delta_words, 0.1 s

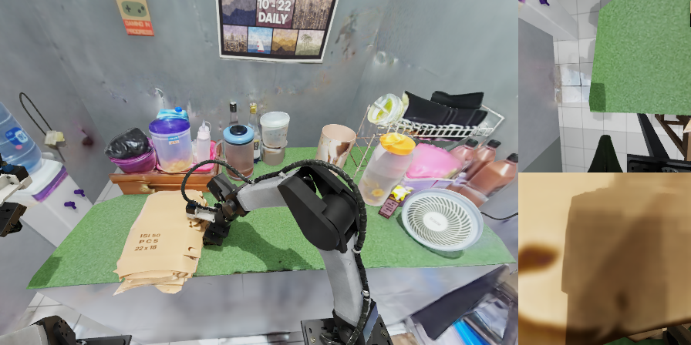R -139 622 385, -52 85 6, 12 1 99, 88. L -523 422 258, -18 93 33, 98 18 5, 0. Camera 637, 3 67 74, 100 -4 0

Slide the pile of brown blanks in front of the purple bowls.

R left 41 up 1 near 1 tipaway 1 tipleft 2 open 1
